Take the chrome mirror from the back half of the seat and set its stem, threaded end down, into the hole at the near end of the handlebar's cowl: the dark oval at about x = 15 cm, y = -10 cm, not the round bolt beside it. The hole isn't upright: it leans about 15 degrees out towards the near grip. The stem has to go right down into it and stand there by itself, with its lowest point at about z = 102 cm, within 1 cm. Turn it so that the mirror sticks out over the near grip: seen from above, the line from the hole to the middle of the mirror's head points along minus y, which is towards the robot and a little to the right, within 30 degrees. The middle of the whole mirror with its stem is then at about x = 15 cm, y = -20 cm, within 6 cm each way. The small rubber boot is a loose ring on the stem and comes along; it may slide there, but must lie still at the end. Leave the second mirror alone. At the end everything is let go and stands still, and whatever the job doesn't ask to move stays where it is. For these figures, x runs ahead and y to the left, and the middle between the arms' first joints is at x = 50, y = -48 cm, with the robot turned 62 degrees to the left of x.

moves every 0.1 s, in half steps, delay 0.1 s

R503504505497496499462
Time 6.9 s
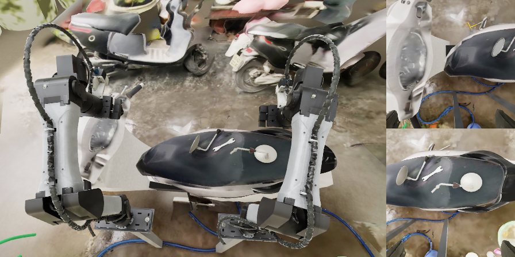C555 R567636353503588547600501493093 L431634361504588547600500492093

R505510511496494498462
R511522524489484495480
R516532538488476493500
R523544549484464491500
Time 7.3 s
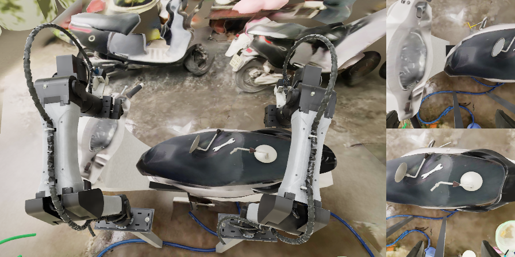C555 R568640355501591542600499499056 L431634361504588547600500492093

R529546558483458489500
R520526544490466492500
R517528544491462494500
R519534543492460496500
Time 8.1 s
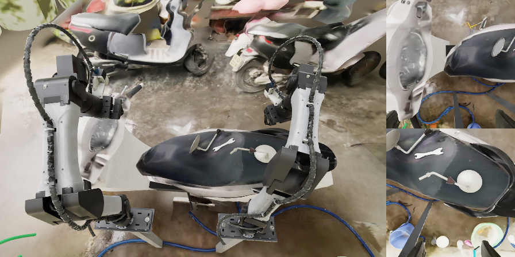C555 R576656368495597524595496532056 L431634361504588547600500492093

R515546533491462501500
R517552532491458504500
R514542529493464504500
R516554528492462506500
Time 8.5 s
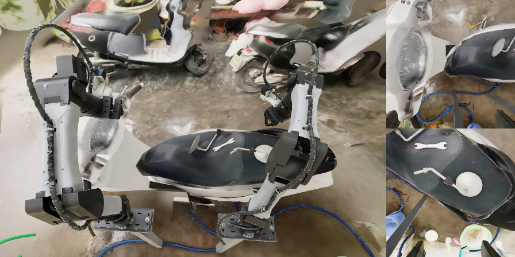C555 R579665373492598516587499548056 L431634361504588547600500492093

R515558526490460507500
R511548524493464507500
R512558521491462508500
R511564517491460511500
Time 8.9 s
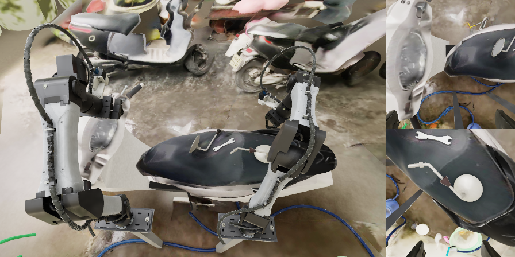C555 R582675377489599509578503563056 L431634361504588547600500492093

R510556515492464510500
R511564512492464513500
R509570511493460514500
R507560510493464514500
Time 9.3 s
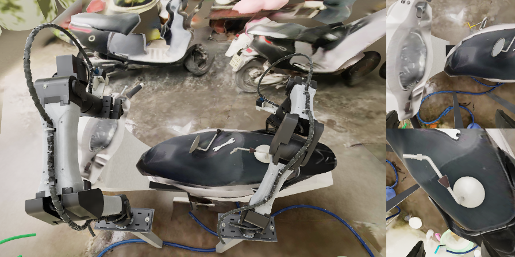C555 R585686379484599502566509575056 L431634361504588547600500492093

R507568507492462517500
R505572504492462517500
R503564501493466519500
R501570494493464519500
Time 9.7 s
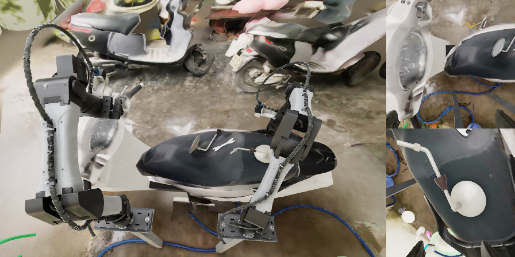C555 R588698380480598494551515585056 L431634361504588547600500492093

R502572492493462522500
R500562493494466521500
R498560489494470521500
R494550487495474518500
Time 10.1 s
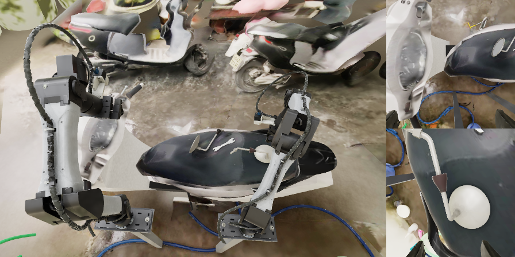C555 R590709380475596488536520591056 L431634361504588547600500492093

R492542488495478518500
R492534491497482517500
R492528488496486515500
R490524485494488516500
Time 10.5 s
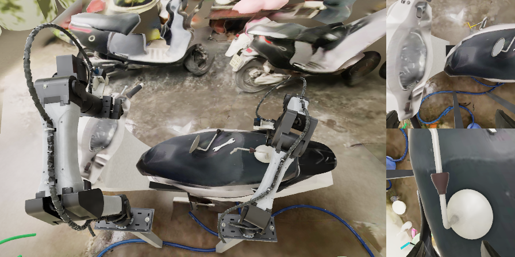C555 R590715380473595485525522594056 L431634361504588547600500492093

R490522485493490514500
R488520486493490514500
R488518482493492514500
R488516482493494514500
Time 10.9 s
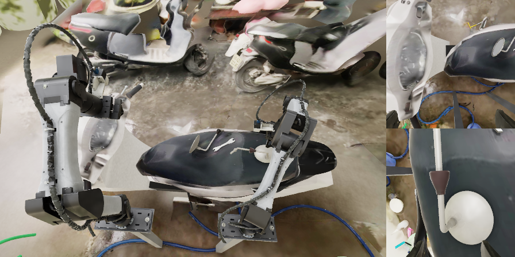C555 R591718380472595484520522595056 L431634361504588547600500492093

R489516483493494514500
R487514484492496513500
R487510484492498513500
R484504484491500511500
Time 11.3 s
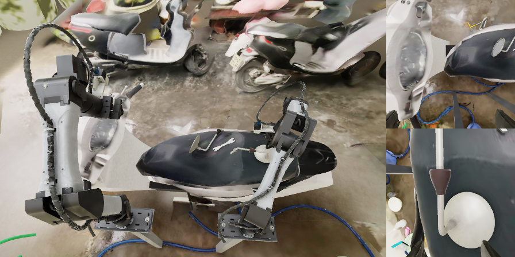C555 R591720379471594483517522596056 L431634361504588547600500492093

R486502486492500510500
R484502484492500510500
R484502484491500511500
R484502484491500511500
R484502484491500511500
R483502482491500511500
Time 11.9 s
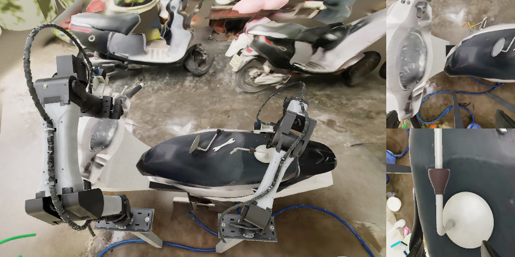C555 R591720380471594484517522596056 L431634361504588547600500492093

R484502480491502511500
R484502480491502511500
R484500480491502511500
R484500480489500509500
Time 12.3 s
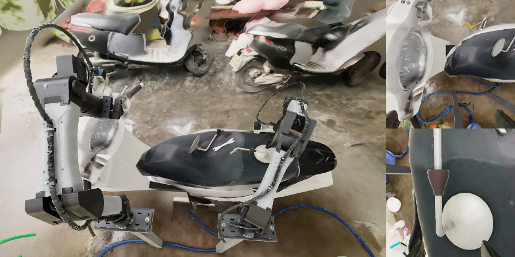C555 R591720380470594484517522596056 L431634361504588547600500492093

R487500480489500509500
R487500480489500509500
R487500480489502509500
R486498478491502508500
R486498478491502508500
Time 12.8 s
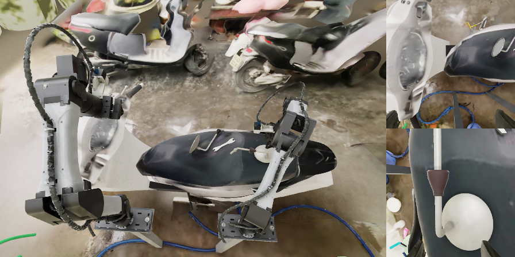C555 R591721380470594484516522596056 L431634361504588547600500492093

R486498478491502508500
R487498480491502508500
R487498480491502508500
R487498480491502508500
R488498482491502508500
R488498482491500508500
R488498482491500508500
R489498483492500506500
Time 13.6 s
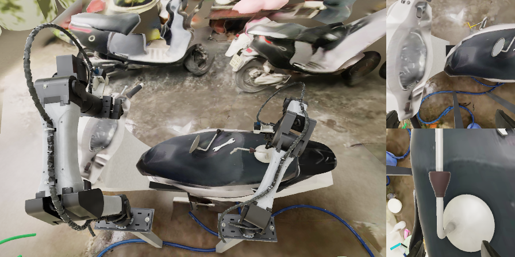C555 R590721380469594483516523596056 L431634361504588547600500492093

R491498482492502506500
R492498484492502506500
R488508482492502506500
R486518478492502506500
R481534472492502506500
R482542473493504504500
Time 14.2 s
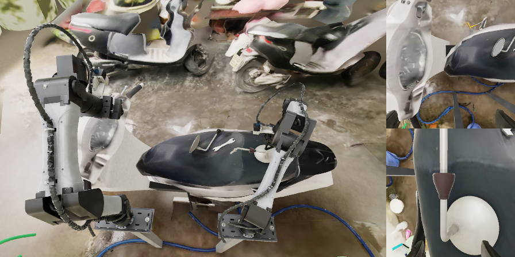C555 R589723377468593481516526595056 L431634361504588547600500492093

R486536483
R490528492
R491524497
R491520497
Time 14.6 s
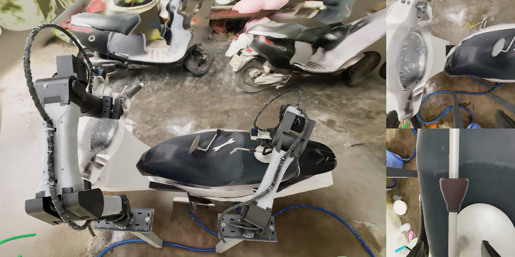C555 R588729374467592479516527595056 L431634361504588547600500492093

R491516497
R489514498
R487516494
R487512494
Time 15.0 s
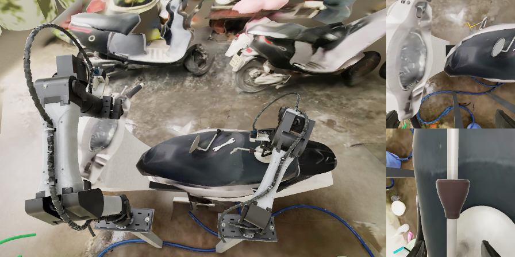C555 R587732374467592480517526595056 L431634361504588547600500492093

R489512495
R488512496
R487510494497502502460
R488506493495502503460
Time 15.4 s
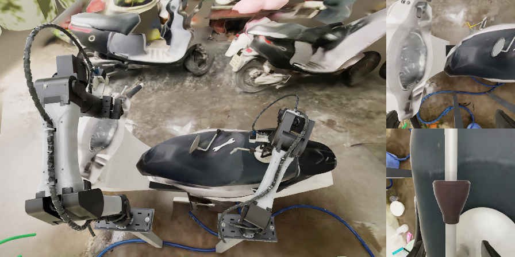C555 R587733374468593481517525595037 L431634361504588547600500492093

R488504493495502503464
R488504493495502503484
R488504496495502503493
R489504495495502503493
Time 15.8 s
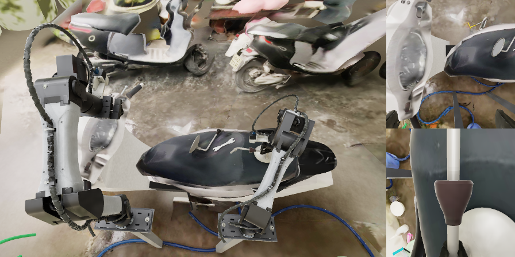C555 R587733374468593481518525595008 L431634361504588547600500492093

R489504495495502503493
R488504496
R488504496
R489504495
R489504495
R489504495
R489504495
R488504496
R489504495
R489504495
R489504495
R489504495
R489504495
R489504495
R489504495
R489502495
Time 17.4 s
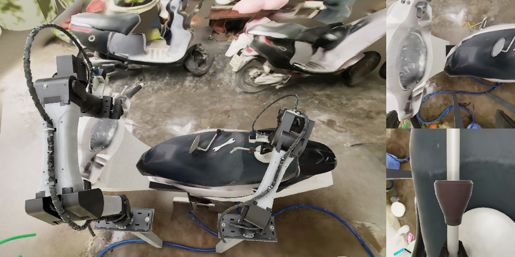C555 R587733374467593481518526595008 L431634361504588547600500492093

R491504494
R491502494
R491504494
R491504494
R491504494
R491504494
R491504494
R491504494
R492502496
R492492496 L502504503499498498460
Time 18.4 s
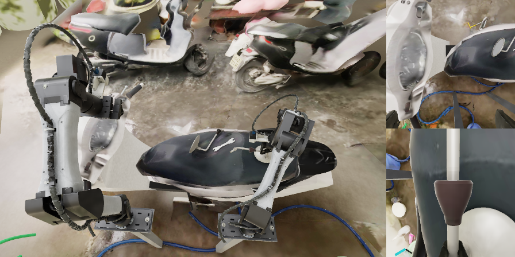C555 R587733374467593481519526595008 L431634361504588547600500492093

R492482496 L505508504497494495460
R489458495501498502493 L509518511492488491475
R491436497504498499493 L514528514488482486500
R479416497516498494493 L519540521482474481500
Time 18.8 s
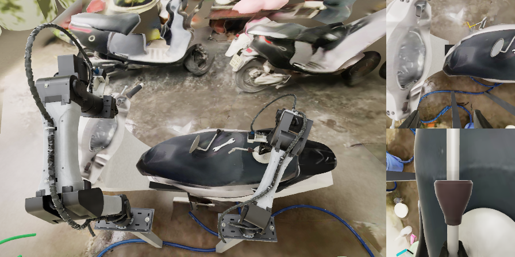C555 R584733373466591478517529594008 L432635362504589546600498494052

R469396501525498491493 L522544522480466477500
R457392514544496483493 L523546523480462477500
R454402536559496477493 L524546522478462478500
R473430542555500478493 L517532515484470484500
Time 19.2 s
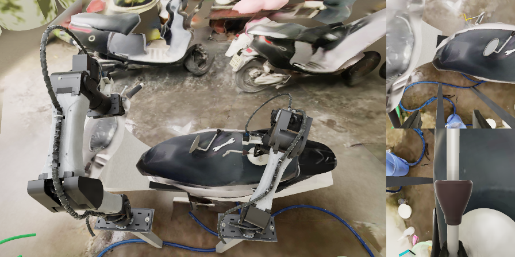C555 R572724366467593481513524596008 L436643366509593536599487510051

R475444548558500478493 L517532515486468486500
R472450552561502476493 L519534514486466486500
R481450547556502479493 L518530512487472487500
R470438556560500479493 L518536512484470487500
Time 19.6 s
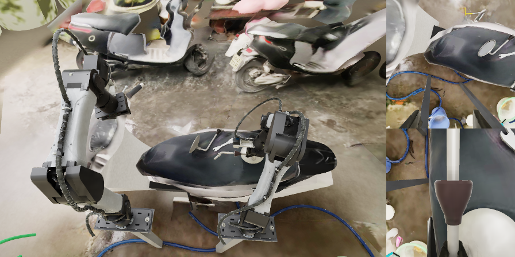C555 R562721362472596494510509599008 L439648368511595530595482524051

R468436567568500476493 L521538513482468488500
R477442559560502479493 L520534508483472489500
R470436559563502479493 L523538509482470491500
R470434566569504478493 L522542507482466491500
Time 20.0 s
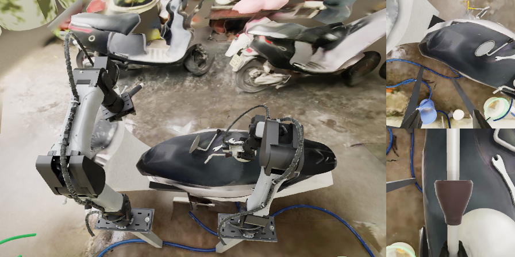C555 R551719362477597509505492600008 L442652370512596524590479538051

R482438563563506479493 L518536505483472492500
R470430566566504480493 L519540504481468493500
R465426574572506478493 L522540504481466493500
R477428570567508482493 L520534501482470495500
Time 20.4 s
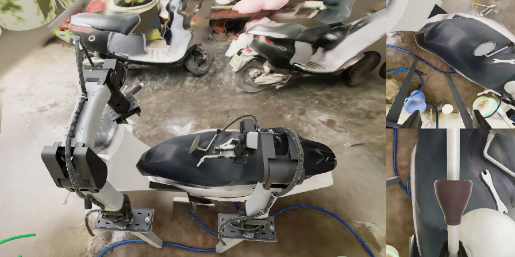C555 R542717359483596524500476597008 L446658371513598517584479551051

R466420571571506484493 L519540499481468496500
R460416577575508483493 L519544499478464496500
R471416575572510485493 L518538498482470498500
R459410576574508489493 L518542495477468498500
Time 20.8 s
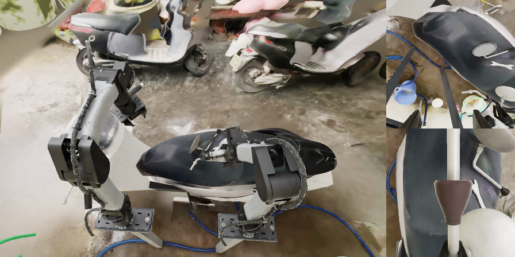C555 R532716357488592538491461592008 L449663372514598511575483564051

R455402581580510490493 L522544493477466498500
R466404578575512493493 L519538492480470499500
R452396576579510495493 L519542489479468502500
R446390577583512498493 L521542488478466503500
